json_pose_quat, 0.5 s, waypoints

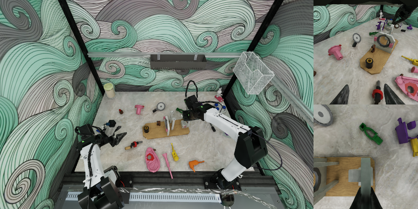R 376 -135 140, 49 7 -87, 15 -99 0, 12. L 231 273 195, 65 -66 -36, -71 -70 0, 56. Camera -132 66 861, 65 1 -76, 1 -100 0
{"right": {"position": [0.376, -0.135, 0.140], "rotation": [0.020, -0.964, -0.071, -0.255], "gripper": 0.012}, "left": {"position": [0.231, 0.273, 0.195], "rotation": [0.219, 0.762, -0.317, 0.520], "gripper": 0.056}}

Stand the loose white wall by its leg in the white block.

{"right": {"position": [0.377, -0.136, 0.128], "rotation": [0.018, -0.965, -0.072, -0.253], "gripper": 0.000}, "left": {"gripper": 0.057}}
